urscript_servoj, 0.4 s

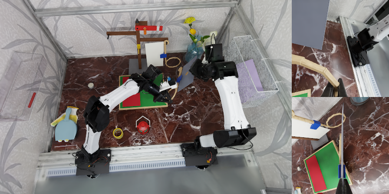R joints 3 81 97 -69 -8 40, 341 -264 314, 58 17 -80, -41 -78 -46, 3. L joints -47 118 103 -43 55 24, 232 -145 204, -39 -78 -49, -89 19 42, 8. Camera -135 4 987, 45 -2 -89, -7 -100 -1
servoj([0.0534, 1.4186, 1.6868, -1.2119, -0.1363, 0.6902]) # right
rq_move(248) # right
servoj([-0.8191, 2.0630, 1.8015, -0.7553, 0.9554, 0.4242]) # left
rq_move(234) # left

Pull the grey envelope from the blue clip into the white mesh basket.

servoj([-0.0579, 1.5129, 2.0479, -1.4509, -0.1414, 0.5338]) # right
rq_move(255) # right
servoj([-0.8186, 2.0574, 1.7936, -0.7668, 0.9531, 0.4181]) # left
rq_move(255) # left
